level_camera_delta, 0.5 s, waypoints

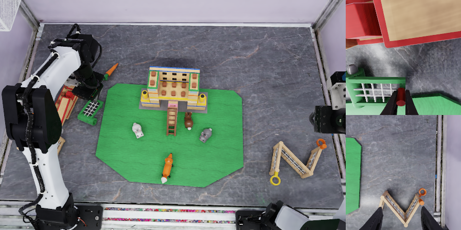R 390 665 258, 1 91 41, 100 0 -2, 52. L -292 830 404, -4 99 -12, 39 12 91, 10. Camera 863, -2 93 38, 100 2 0

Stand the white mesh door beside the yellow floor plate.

R500500500500500500501 L552414503538544516490
